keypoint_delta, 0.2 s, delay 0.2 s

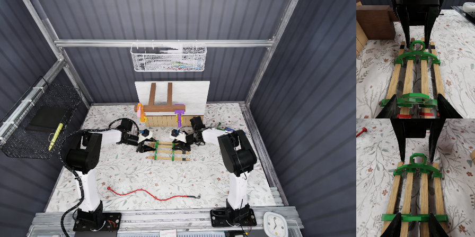R -23 820 484, -83 56 1, 1 0 100, 34. L -139 822 489, 91 41 -2, -2 0 -100, 50. Camera 891, 0 77 64, 100 0 0

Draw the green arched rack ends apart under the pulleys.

R500500500500500534500500467 L502501503499499498502499489
